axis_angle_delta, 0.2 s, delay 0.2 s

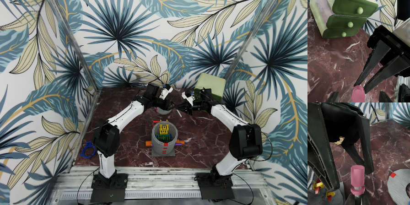R 378 -105 225, 15 94 -32, 96 -22 -20, 7. L 381 -67 246, 17 -86 -48, -72 -44 53, 47. Camera -99 68 890, 61 -2 -79, -1 -100 2

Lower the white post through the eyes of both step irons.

right rotation: -0.72 -0.46 -0.51 0.1; gripper: 0.0
left position: 0.5 -0.7 0.4; rotation: -0.46 -0.81 0.35 1.4; gripper: 4.8
